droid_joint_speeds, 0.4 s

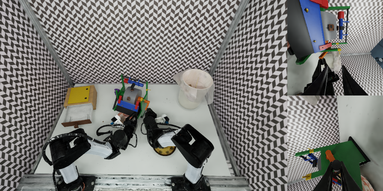R joints 42 102 38 48 37 107, 392 -90 122, 97 6 -24, -24 10 -96, 17. L joints -58 104 36 73 -39 -84, 323 -5 182, 95 -32 5, -6 -3 100, 34. Camera -103 -68 887, 63 2 -78, 1 -100 -1

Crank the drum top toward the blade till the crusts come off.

[-0.05, 0.12, 0.01, 0.16, -0.02, -0.02, 0.99, 0.00, 0.00, 0.00, 0.00, 0.00, 0.00, 0.65]
